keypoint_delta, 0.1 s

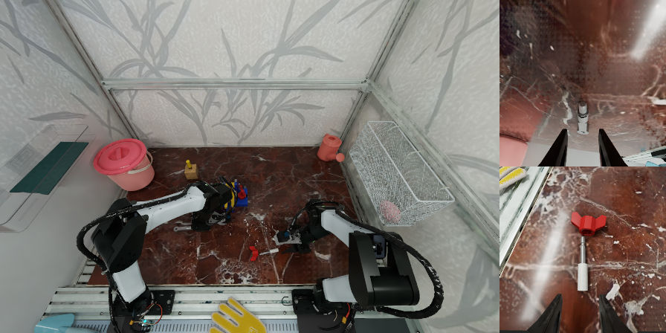R 127 753 223, -69 71 -15, -22 -1 98, 37. L -211 742 309, -38 92 6, 11 11 -99, 27. Camera 797, 0 77 64, 100 0 0

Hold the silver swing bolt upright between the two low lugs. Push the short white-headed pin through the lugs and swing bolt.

R497503501501501508504501494 L495500501507503497506502505
